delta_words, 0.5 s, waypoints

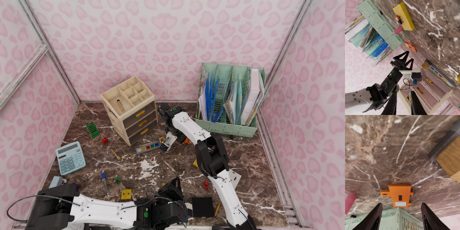R 24 852 546, 17 96 20, -76 -1 65, 61. L 3 758 278, 31 40 86, -67 73 -10, 21. Camera 912, -1 77 63, 100 1 0

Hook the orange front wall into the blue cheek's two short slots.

R right 9 down 43 away 6 tipaway 0 open 1 L tipaway 0 open 1
